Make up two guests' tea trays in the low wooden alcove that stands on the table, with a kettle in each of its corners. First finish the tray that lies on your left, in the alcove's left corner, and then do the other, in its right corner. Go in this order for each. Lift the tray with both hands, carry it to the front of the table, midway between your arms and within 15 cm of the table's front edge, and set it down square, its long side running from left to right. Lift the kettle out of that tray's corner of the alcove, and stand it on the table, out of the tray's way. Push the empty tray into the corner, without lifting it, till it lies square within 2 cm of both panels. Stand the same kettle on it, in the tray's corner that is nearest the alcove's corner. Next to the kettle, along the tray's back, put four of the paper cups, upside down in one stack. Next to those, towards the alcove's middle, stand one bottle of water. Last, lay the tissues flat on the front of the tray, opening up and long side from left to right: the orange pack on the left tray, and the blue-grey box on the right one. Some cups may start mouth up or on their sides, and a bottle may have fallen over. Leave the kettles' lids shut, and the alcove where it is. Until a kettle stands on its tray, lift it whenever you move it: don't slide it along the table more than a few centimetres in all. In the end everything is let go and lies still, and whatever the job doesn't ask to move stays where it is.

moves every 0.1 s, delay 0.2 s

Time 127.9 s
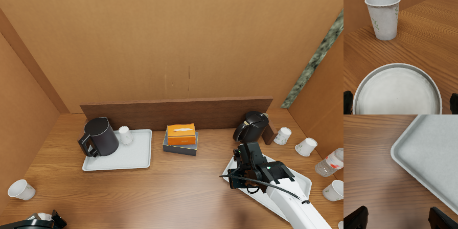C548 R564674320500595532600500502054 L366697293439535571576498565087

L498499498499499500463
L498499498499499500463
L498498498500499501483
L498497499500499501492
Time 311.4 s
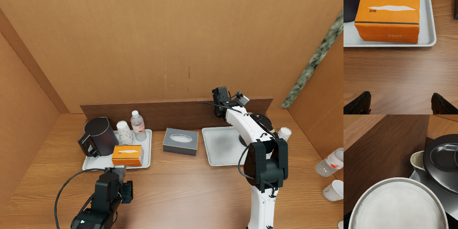C548 R582660400564558550557508418059 L449673320499570571600500502054

R510540494492504491490
R510550491491504490490
R510548491493504490490
R509537490493504491490
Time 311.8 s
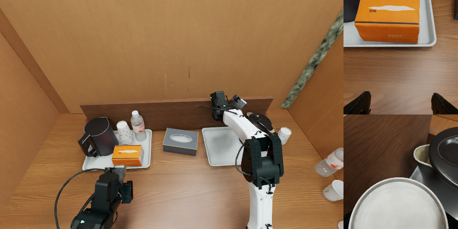C548 R583668402567556549556505417059 L449673320499570571600500502054

R509533489494503492490
R508529490496503493490
R508529489495503493490
R507528489494503494490
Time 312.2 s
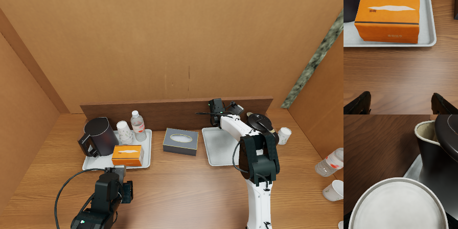C548 R584677402569554548555502417059 L449673320499570571600500502054

R507526489495503494490
R507522491497503495490
R506520492498503495490
R506519492498503495490
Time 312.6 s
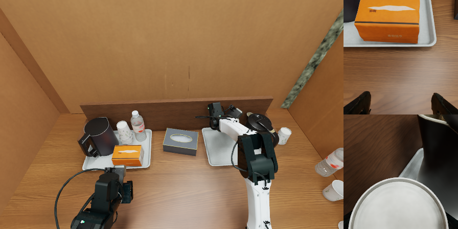C548 R585682401570553547555501417059 L449673320499570571600500502054

R506520492498503496490
R506520492498503496490
R506518491497503496490
R506516490496503496490
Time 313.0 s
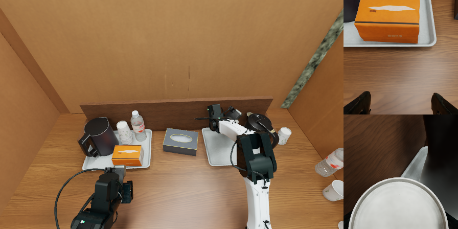C548 R585684403570552548555503417059 L449673320499570571600500502054

R506514489496503496490
R506512490496503496490
R506512490496503496490
R505512490497503496490
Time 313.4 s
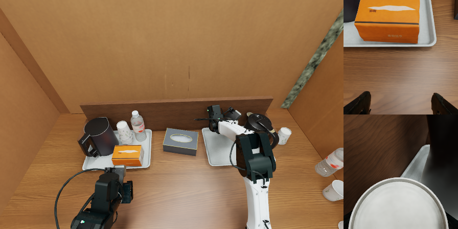C548 R585685403570552548555503417059 L449673320499570571600500502054

R505511490497502496490
R504506494498502497490
R502501498
R501498500
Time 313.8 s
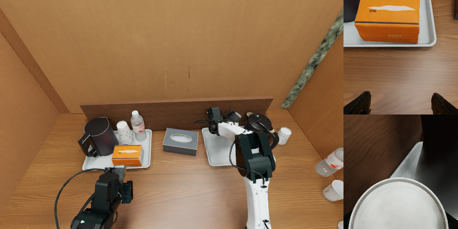C548 R586689400573552545553498416059 L449673320499570571600500502054

R500498500
hold
hold
hold
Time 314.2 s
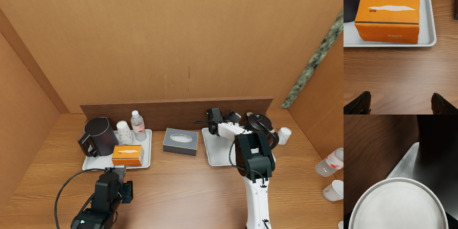C548 R586689400574551544553497415059 L449673320499570571600500502054

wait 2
R499510500
R499518500499500500490
R499525498
R500523497497500500490
R500520497
R499515498
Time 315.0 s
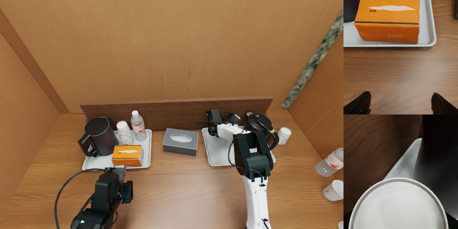C548 R586694400574551544553496415059 L449673320499570571600500502054

R499515498
R499516498
R499507500500499500490
R499500502501499501490
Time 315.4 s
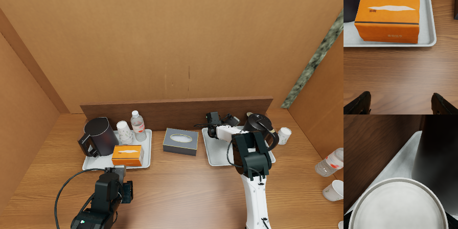C548 R586697400574551544553497415059 L449673320499570571600500502054

hold
hold
R499500501500499501530
R499500501500499501530
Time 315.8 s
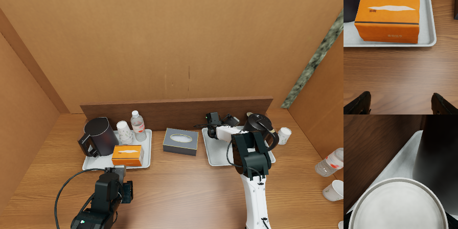C548 R586697400574551544552497415059 L449673320499570571600500502054

R498500501500499501518
hold
hold
hold
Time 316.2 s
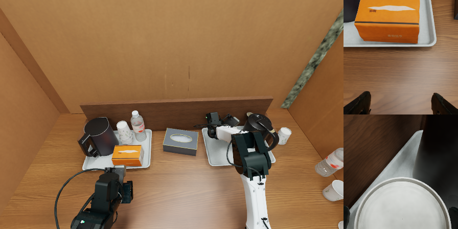C548 R586697400574551544553497415087 L449673320499570571600500502054

hold
hold
hold
hold
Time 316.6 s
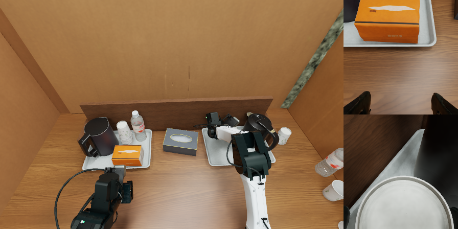C548 R586697400573551544553498415087 L449673320499570571600500502054

R490488492501500500500
R479477485
R470469480
R466458483507500501500
R477457482508500502500
R488463479505499503500
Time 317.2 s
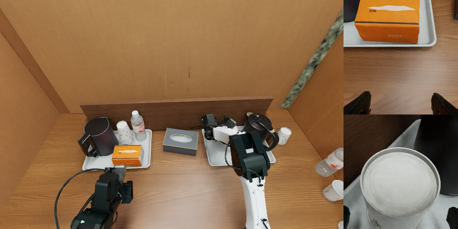C548 R578695395572554544556493417087 L449673320499570571600500502054

R508467476502498505500
R521470476501496507500
R526471476501493509500
R530473476499490509500
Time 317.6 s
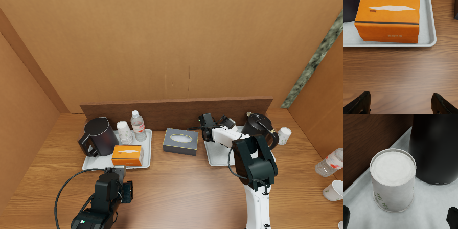C548 R575687388569555547558497418087 L449673320499570571600500502054

R528478475498488508500
R525482475498486507500
R524487476498485507500
R525489476499484506500
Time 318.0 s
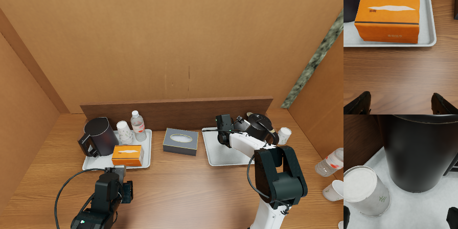C548 R587680378559561552564505423088 L449673320499570571600500502054

R525493477500484505500
R524496477500483505500
R524499478501483504500
R523500479502483503500
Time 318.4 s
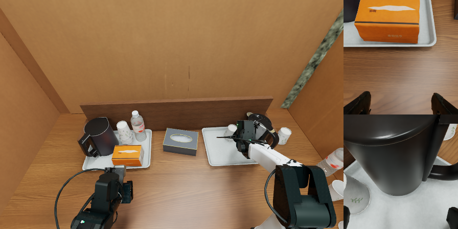C548 R598678369549565559571510430088 L449673320499570571600500502054

R522502479504482502500
R521504480504482502500
R520505481505482501500
R518505483506481500500
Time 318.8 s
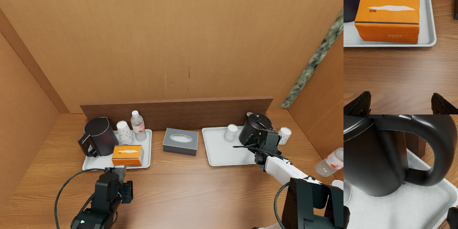C548 R610680361541563566577515438088 L449673320499570571600500502054

R515512485505482501500
R513519486503482502500
R507519491501484502500
R510520491502484501500
